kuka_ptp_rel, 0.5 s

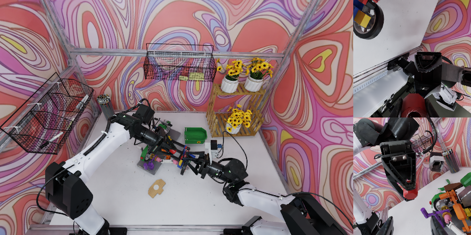R joints 30 75 20 66 -38 36, 243 -43 241, 36 92 15, 84 -24 -48, 42. L joints -27 96 92 -64 54 -50, 264 21 257, -16 -82 -54, 30 -56 77, 24. Camera -90 15 818, 70 -1 -72, 0 -100 2

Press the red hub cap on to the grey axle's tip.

R: PTP_REL {A1 0.07, A2 -0.06, A3 0.02, A4 0.26, A5 0.24, A6 -0.05}
R: GRIP(42.3)
L: PTP_REL {A1 -0.34, A2 0.36, A3 -0.62, A4 1.18, A5 0.31, A6 -0.82}
L: GRIP(0.0)
